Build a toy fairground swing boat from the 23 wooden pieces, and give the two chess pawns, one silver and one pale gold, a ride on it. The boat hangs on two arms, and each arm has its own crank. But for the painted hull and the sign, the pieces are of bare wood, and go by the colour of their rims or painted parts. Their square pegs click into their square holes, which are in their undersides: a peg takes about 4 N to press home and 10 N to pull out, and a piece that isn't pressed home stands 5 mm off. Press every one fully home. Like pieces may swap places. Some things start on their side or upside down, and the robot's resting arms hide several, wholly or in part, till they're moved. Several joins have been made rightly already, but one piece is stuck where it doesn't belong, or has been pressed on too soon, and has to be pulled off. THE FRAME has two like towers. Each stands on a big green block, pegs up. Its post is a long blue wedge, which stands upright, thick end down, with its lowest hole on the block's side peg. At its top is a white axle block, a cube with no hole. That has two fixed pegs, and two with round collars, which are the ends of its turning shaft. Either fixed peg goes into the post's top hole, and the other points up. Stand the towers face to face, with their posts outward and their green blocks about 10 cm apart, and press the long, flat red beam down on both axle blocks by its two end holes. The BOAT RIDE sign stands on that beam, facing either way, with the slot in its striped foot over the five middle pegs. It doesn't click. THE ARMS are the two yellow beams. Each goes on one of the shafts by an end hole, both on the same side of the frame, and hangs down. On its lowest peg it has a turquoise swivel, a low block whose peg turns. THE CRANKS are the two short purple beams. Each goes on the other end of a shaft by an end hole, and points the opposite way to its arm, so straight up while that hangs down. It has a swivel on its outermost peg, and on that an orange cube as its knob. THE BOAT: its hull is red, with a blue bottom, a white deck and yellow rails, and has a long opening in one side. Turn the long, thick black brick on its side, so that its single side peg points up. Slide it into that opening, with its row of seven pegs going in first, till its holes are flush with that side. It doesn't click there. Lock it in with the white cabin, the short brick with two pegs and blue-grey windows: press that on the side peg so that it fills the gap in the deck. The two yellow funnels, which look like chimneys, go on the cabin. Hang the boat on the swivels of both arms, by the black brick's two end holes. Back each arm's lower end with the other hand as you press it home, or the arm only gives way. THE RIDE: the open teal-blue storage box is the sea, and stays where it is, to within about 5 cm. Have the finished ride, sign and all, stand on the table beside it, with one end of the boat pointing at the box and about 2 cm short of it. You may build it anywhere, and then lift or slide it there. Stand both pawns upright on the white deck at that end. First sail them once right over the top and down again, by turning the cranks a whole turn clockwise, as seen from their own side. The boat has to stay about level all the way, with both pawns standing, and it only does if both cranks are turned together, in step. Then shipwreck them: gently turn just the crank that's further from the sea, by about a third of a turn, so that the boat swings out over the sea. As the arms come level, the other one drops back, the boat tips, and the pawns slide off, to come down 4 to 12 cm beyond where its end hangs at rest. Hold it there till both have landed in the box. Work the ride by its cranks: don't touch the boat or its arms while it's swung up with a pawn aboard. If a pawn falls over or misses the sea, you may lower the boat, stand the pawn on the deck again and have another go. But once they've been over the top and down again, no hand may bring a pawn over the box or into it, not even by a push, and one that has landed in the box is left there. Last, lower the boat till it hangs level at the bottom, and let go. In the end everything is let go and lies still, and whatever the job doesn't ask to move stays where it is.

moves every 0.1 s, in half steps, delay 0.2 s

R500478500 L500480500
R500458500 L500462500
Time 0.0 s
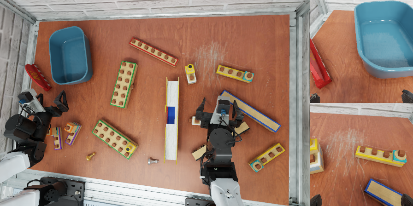C579 R533655269515544589599493487094 L370657279490544589599502510094

R498426496498500500500 L500432498498500500500
R496398498498498502500 L500408498498500500500
R493400488490496503500 L501412490492500499500
R492422474480494503500 L503434478482500497500
R489446459468494504500 L506460464470500496500
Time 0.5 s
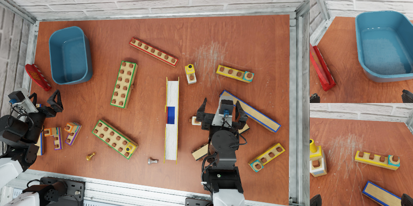C579 R533645268515544589599493487094 L370647279490543590599502510094

R487456453462494504500 L505468458464502496500
R487448449460492505500 L507460453464502496500
R486438445460492507500 L507452451464502496500
R484432439460492507500 L507448447464502494500
R484430433458492507500 L508446443462502494500
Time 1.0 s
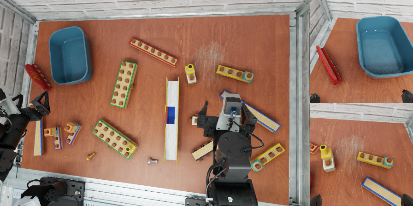C579 R531631264512554583599493491094 L370635275490552585599503510094

R483430427456492507500 L510442437460502495500
R481428423454490509500 L510440433460502495500
R481438425456490509500 L509436429457502493500
R483454429456492507500 L511436425457502493500
R486470435460494505500 L511446429457502493500
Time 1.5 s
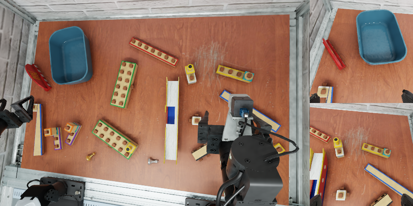C579 R529611256505571571600495498094 L371618268492567573600503509094

R488474441464494504500 L510460431457500493500
R489478451472494504500 L508476437460500495500
R489478459478494503500 L508480443466500494500
R492484466484496503500 L507486453474500496500
R492486474488496503500 L508488461480500495500
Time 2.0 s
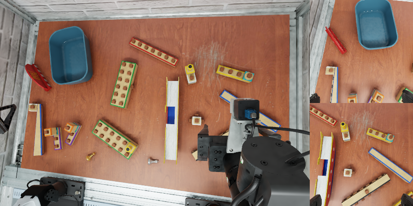C579 R527603249501582557600498501094 L372605260494579561600502508094

R493488482492498503500 L506492470484500497500
R495488486494498500500 L505490478488500497500
R495486490 L505490482490500497500
R495486492 L505488486494500496500
R496484494 L505488488
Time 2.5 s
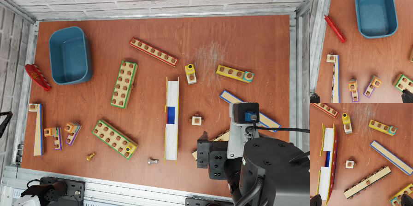C579 R526602245499586551600499503094 L372602255495586551600502508094

R494486496 L505490490
R494486496 L503490492
R494488496 L504492494
R496486498 L504492496
R496486498 L504492498
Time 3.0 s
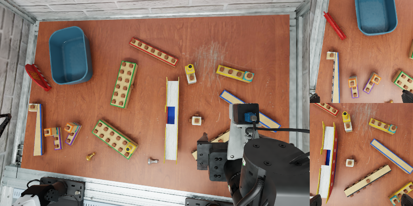C579 R526602244499587550600499503094 L373601254495587549600501507094

R496486498 L504492498
R496488498 L504492498
R496488498 L504492498
R496488498 L504492498
R496488498 L502492498
R496488498 L502496498
R496488498
R498492498
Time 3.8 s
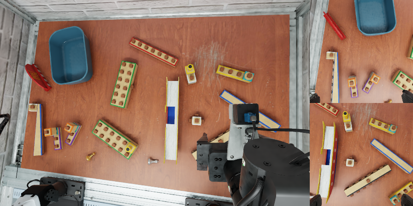C579 R526601244499587550600499503094 L373600253496587550600501507094

hold
hold
hold
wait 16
R502516498496508502460
R506530494492516505460
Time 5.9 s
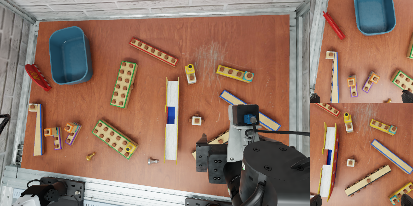C579 R526600244499586550600499504094 L373600253496587549600500508094

R511558489486528507473
R515582485481538509495
R519590485479546511500
R521586487481550511500
R523584488483552511500
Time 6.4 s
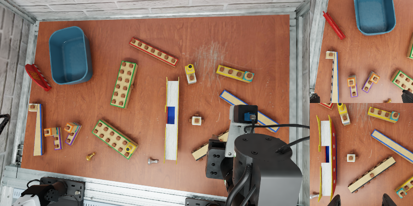C579 R526609242500591542600503491050 L373600253496587549600500508094

R525586488483554509500
R527590488481554509500
R529592490481556509500
R529596490479556509500
R527596488479556509500
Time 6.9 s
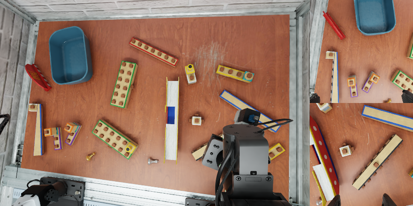C579 R528624238503596528593508463050 L373600253496587549600500508094

R525596486479554509500
R523590484481552509500
R517568489486540507500
R515560489488534507500
R513554489488530507500
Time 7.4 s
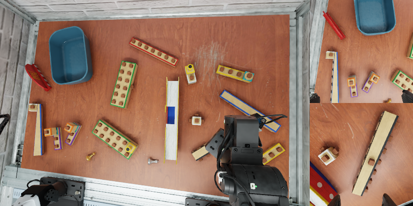C579 R532641236505599513576505435050 L373600253496587549600500508094

R513552485486526507500
R511550483486524507500
R509544481488520505500
R509542481488518505500
R507534482488514503500
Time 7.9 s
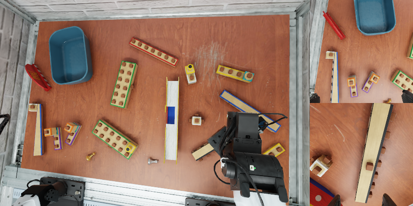C579 R533647236503600508566504425050 L373600253496587549600500508094

R509532481488512503500
R509532481488512503500
R509532479490512503500
R507532478488510503500
R507530478488508503500
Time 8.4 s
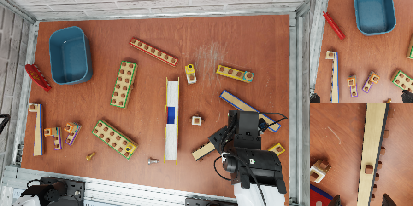C579 R534651236501600506560504420050 L373600253496587549600500508094

R507528480488508503500
R507526480490508503500
R507524478490506503500
R507524478490506503500
R507522478490504501500
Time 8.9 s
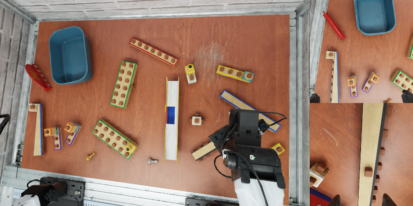C579 R534653235500600504556503417050 L373600253496587549600500508094

R505520478490504501500
R505520478490504501500
R505520478490504501500
R505520478490502501500
R505520478490502501500
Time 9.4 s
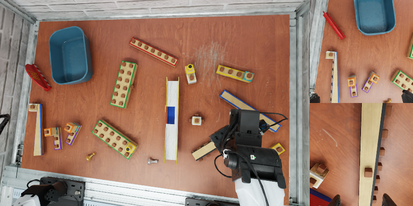C579 R534653235500600504555504417050 L373600253496587549600500508094

R505520478490502501500
R505520478490502501500
R505520478490502501500
R505520478490502501500
R505516480492502501500
R503510488
R502504494
hold
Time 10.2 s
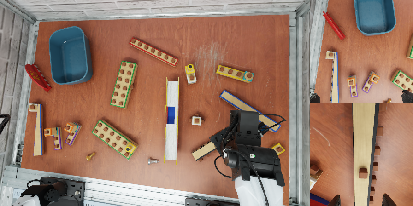C579 R535655233500600501554501416050 L373600253496587549600500508094

hold
R502510498
R504518498
R504530500
R504536502
R502530506
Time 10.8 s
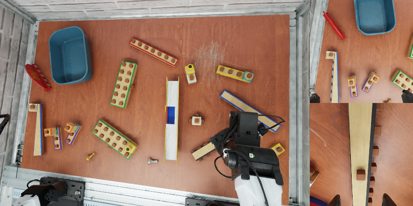C579 R535657232500600500554500416050 L373600253496587549600500508094

R503526508
R503520510
R503520508
R502518506
R502516506
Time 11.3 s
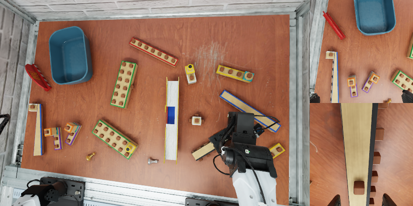C579 R535663232499600499554500416050 L373600253496587549600500508094

R502514504
R502512504
R502508504
R500506504
R500504502
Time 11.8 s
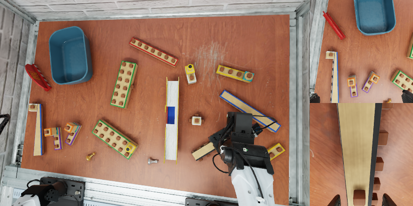C579 R535666232500600500553500415050 L373600253496587549600500508094

R500504500
hold
hold
hold
hold
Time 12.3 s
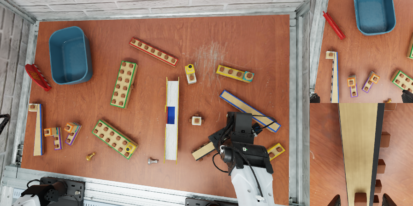C579 R535667233500600501553501415050 L373600253496587549600500508094

R500502498498500498460
R500502500498500498460
R500500500500500498468
R500500500500500500486
R502500500500500500487
R502500500500500500487
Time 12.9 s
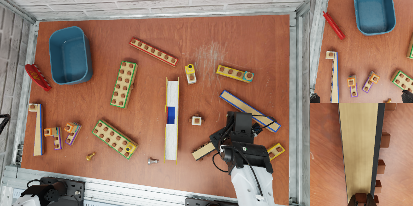C579 R535667233500600500553500415013 L373600253496587549600500508094

R500500500
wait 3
R500486500
R500472498
R487450485
R474430472500496500490
R470420470
R456420463504496498490 L506508500502504496500
R449430453502496498490 L512518501506508494500
R442436444500494498490 L518526501507510490500
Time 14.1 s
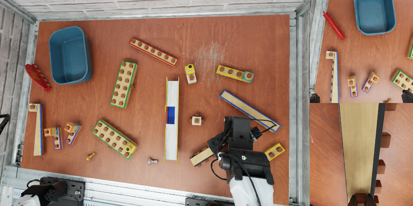C579 R532660229500600500556500417013 L373600253496587549600500507094

R442440442498494498490 L532538506509516487500
R440442440498494496490 L543540515513520483500
R440444442496494496490 L554544525517524481500
R461452460 L541528521515518485500
R462448468502500496490 L552524523517520483500
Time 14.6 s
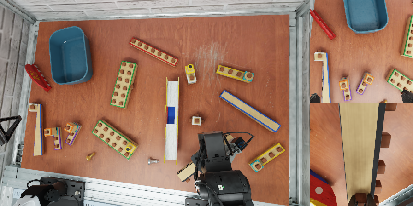C579 R519651219500600499564499423013 L377607253506586550600493502094

R454446467502498496490 L560524524519522483500
R437440460502490496490 L571538519517526479500
R458450471504496496490 L553526517513520483500
R458452473502498496490 L555524516515520481500
R452452473502494494490 L563524516517520481500
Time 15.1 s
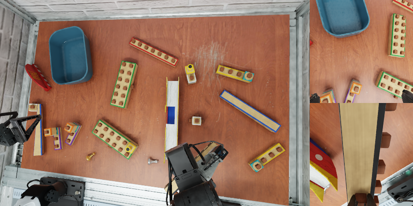C579 R508645212501600496571496430013 L387616255521583553598483489094

R434446470502486494490 L577538509515524477500
R453458479502492496490 L559526506513518481500
R455464487500494494490 L559520508515518481500
R449464489499488492490 L565520506517520479500
R429460491499480492490 L578530501514524475500
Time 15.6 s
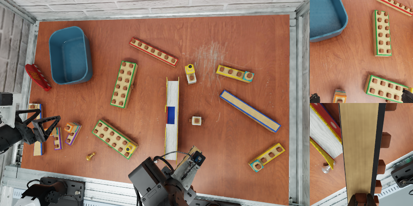C579 R496639207503600497578495438013 L397624257535578552594474477094

R424466501500474494490 L584536495512526473500
R433474512499474492490 L586534492512526473500
R441480520499474492490 L584530493512526473500
R446490534501470492490 L583530489512526473500
R453498545501464492490 L583532487512528473500
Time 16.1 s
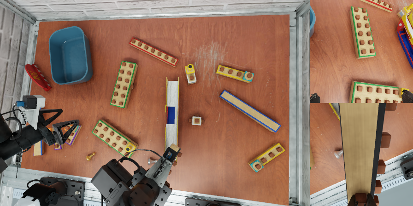C579 R481636208507600495586491450013 L411632255551571549585464462094

R459502551501464492490 L579530483510526473500
R470512562501464492490 L575528481508528473500
R479516572503464492490 L573522477510526473500
R481522581506464494490 L575522475510528473500
R486524589506466496490 L568520472508526475500
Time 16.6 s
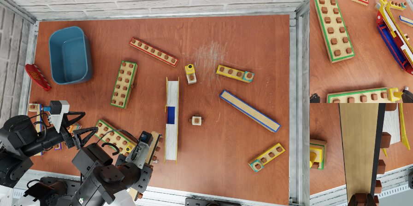C579 R470640216513599493594486468013 L425640251567562541573455448094

R490526591506468498490 L559514476509524477500
R494528591506470498490 L553508477507522480500
R502528590508472497490 L545506479507520482500
R506528592508474497490 L539506479505518482500
R510528592508476497490 L533508478505516484500
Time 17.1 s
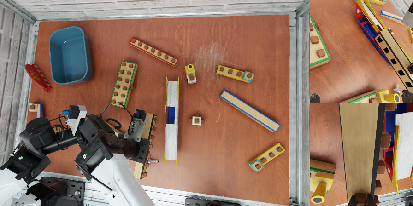C579 R469649231516598494597483483014 L436646246579553531559448438094

R506514570508482497490 L523504482503512488500
R510510561508484497490 L521502483503512490500
R512506555508486497490 L519502487503512492500
R512508557508488499490 L519506485501512492500
R507504546506490500490 L515508485502508494500
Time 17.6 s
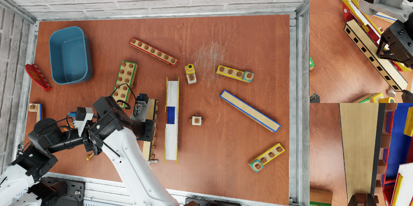C579 R471657244518598496598482492014 L441647245584548526552446433094

R511504539506494500490 L513504487502508494500
R510502531506494500490 L511502489502508494500
R510504529508496499490 L509506489500506494500
R508502524506496498490 L507506490500506496500
R511508517506496496490 L507502490502506496500
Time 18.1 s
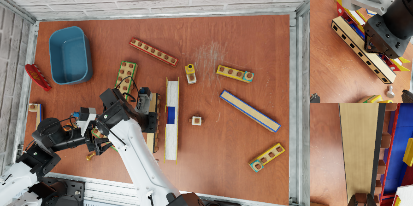C579 R473660250517598497598483496014 L443647244586546524548445432094

R513512511504496496490 L509504489502506496500
R512512507502496496490 L509504489502506496500
R514508507 L509504489500506496500
R512506507 L507502490500506496500
R510506505 L505502490500506496500
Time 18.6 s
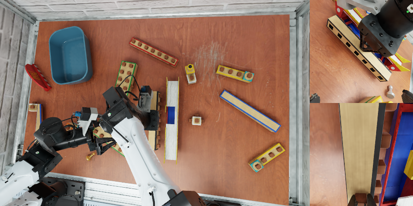C579 R474662252517599499599483497014 L443648244586545523547445431094

R510506503 L505500490500506496500
R508502505 L505500492502504496500
R508500505 L505500492502504496500
R508500505 L505500492
R508500503 L503502492
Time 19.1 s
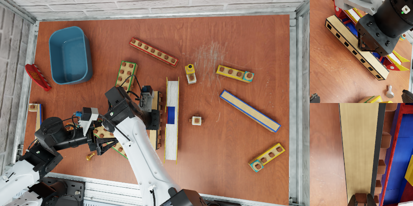C579 R475664252517599499599483497014 L444648244587545522546445431094

R510498503 L503502490
R510498503 L503502490
R508498503 L503502490
R508498503 L503502490
R508498503 L503502490
R508498503 L503504492
R508498503 L501506492
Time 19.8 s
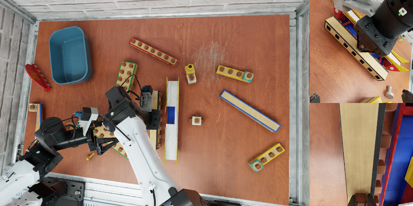C579 R475664252517599499599483497014 L444648244587544522546445430094

R508498503 L500506494
R508498503 L500504494
R508498501 L498504496
R506498502 L498504496
R504498500 L498504496
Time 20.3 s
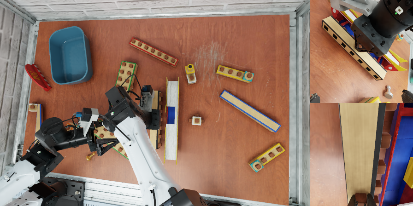C579 R475664252517599500598483497014 L445648243588543521544445430094

R504498500 L498504496
L498504496
L498504498
hold
hold
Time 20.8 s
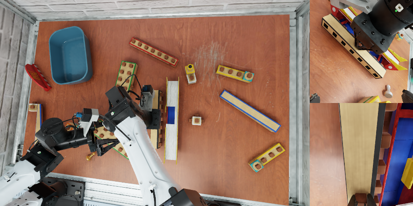C579 R475664253518598500598482497014 L444648243588543521544444430094

hold
R506498498500500498490
R508496497500500496490
R512496497
R512494497
R514494497500500496490
R514494495
R514494495
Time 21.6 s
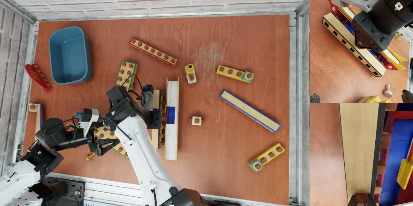C579 R476664253519598500598481497014 L444648243588543521544444430094

R512492495
R512490495
R510488495
R510488495502500498490
R508486497
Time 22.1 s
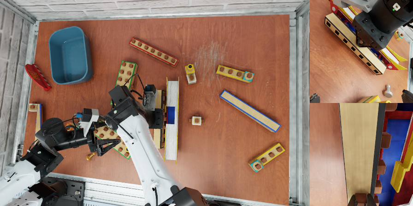C579 R479664253521598499598479497014 L444648243588543521544444430094

R506484500
R506484498
R504484498
R504484498
R502484498
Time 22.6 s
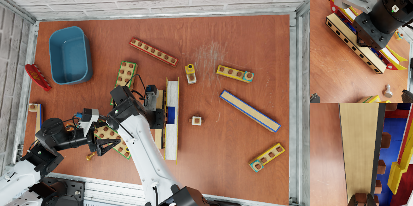C579 R480665253523597499597477498014 L444648243588543521544444430094

R502484498
R502484498
R502484498
R502484498
R500484500
R500488500
R500494500
hold
R498496502
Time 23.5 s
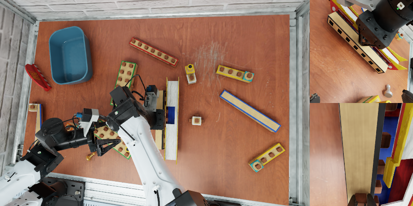C579 R480663252522597500597478497014 L444648243588543521544444430094

R498496502
R498494502
R498496502
R498496502
R498496502
R498494502
R498494502
R498496502
R498496502
R498496502
R498496502
R498496502
R498496502
R498496502
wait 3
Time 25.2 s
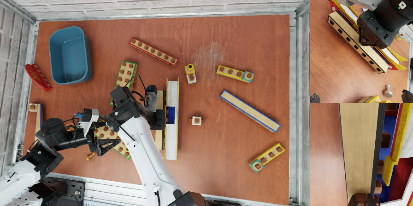C579 R480663252522598500597478497014 L444648243588543521544444430094

R498500504
R498500506498502500490
R498500506
R500498506
R498500506
R496500506
R496500506
R498500506
R498500506
R500500504
hold
R500500504
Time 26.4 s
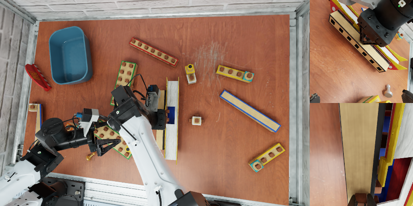C579 R481663252523597499597477497014 L444648243588543521544444430094

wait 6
R498502502
R498502502500502502490
R498504502
R498506502
R496506502
R496506502
R496508502
R496508502
R498506502
R498506502500502506490
R500506500501502508490
R502504500501500512490
R502502498501500516490
R500500498501500518490
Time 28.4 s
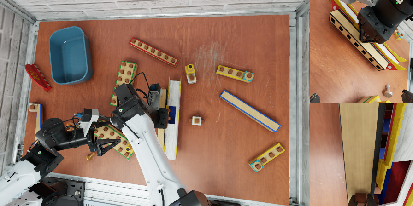C579 R482663253522598499597478496014 L444648243588543521544444430094

R498502500501500518490
R496502500501498518490
R494504498501498518490
R496504498501498518490
R496502500501498518490
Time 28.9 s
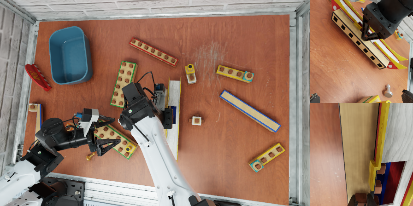C579 R485662253515599499599485495014 L444648243588543521544444430094

R496502500501498518490
R496502500503498518490
R496502500503498516490
R494502500503498514490
R494502502501498510490
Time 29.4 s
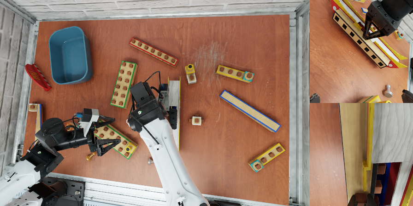C579 R487662253507600499600493495014 L444648243588543521544444430094

R492502501501498508490
R492504499500498506490
R490504499500500506490
R490504499500500506490
R492504499500500506490
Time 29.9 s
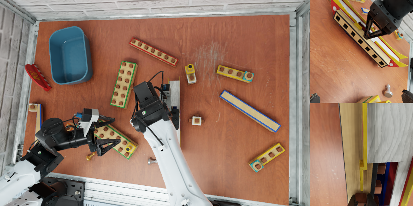C579 R487662253504600499600496495014 L444648243588543521544444430094

R490504499500500506490
R490504499500500506490
R492502499500500506490
R492504499500500506490
R492502499502500506490
R490504499502500506490
R492502499
R490502501
R492502499
R490502499
R492502499
R492502499
R492502499
R490502499
R490502499
R492502501
R492502499
